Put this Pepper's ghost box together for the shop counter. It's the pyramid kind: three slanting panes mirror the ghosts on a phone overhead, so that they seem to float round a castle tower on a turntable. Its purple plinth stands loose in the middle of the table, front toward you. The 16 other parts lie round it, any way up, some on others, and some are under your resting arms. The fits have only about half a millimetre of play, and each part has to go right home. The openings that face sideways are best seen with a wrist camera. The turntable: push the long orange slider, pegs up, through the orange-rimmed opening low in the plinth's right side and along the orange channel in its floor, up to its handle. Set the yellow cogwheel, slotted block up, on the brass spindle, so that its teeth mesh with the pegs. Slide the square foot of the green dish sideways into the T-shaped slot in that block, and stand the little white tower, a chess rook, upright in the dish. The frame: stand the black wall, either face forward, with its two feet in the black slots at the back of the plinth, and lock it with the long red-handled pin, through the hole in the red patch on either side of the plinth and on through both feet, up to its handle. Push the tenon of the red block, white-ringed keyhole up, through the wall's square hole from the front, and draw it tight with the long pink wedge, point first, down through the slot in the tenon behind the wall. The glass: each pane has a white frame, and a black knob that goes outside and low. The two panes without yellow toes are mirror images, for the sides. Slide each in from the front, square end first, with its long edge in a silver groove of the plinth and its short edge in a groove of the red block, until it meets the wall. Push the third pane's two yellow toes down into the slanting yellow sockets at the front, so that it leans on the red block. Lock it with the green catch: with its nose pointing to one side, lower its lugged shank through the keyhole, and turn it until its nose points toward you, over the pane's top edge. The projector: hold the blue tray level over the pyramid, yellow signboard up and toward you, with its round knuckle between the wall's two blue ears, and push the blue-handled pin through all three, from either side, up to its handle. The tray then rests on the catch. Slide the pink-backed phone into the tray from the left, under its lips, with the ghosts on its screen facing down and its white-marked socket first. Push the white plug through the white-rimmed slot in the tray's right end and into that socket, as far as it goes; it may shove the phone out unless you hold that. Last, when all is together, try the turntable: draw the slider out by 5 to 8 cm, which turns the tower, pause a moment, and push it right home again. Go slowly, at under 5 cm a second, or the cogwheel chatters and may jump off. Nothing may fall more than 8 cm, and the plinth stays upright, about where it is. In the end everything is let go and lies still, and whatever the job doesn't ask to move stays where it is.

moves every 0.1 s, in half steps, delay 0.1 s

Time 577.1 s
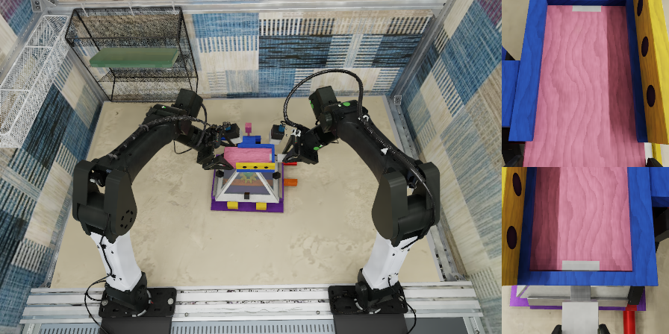C559 R520684369440580504503497600019 L485684371571570500498502400070

R496502500498502500490 L504500500
R488500499 L504500500498500500490
R484500501 L504500500
R484500503 L504500500
R484500503
R482502501
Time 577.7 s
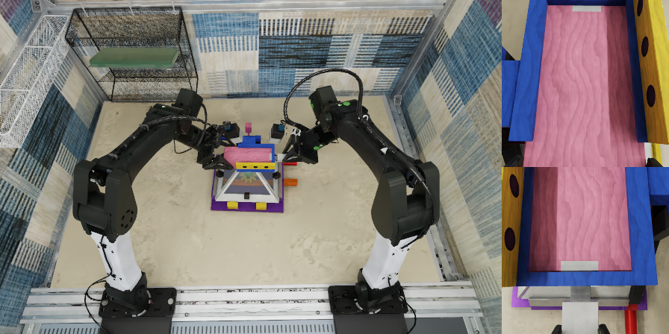C559 R520684370440580503504499600020 L485684371571570500498502400070

R478502500 L508500501
R478502502 L510500499
R478502500500502500490 L516500499
R478502500502506502490 L522500500
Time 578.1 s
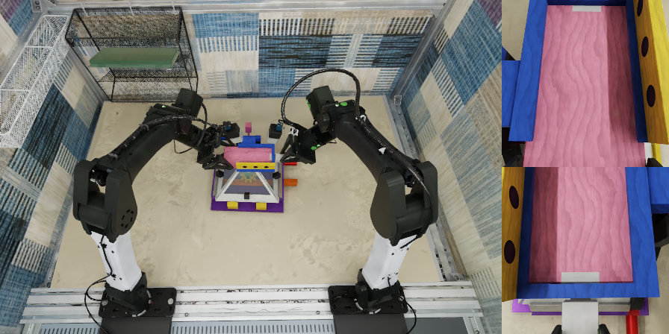C559 R518684370439580503504499600020 L485684371571570500498502400070

R482502503502502504490 L524500500
R484502505504496506490 L524500500
R480500502504490502490 L524500500
R478500502504486498490 L524500498
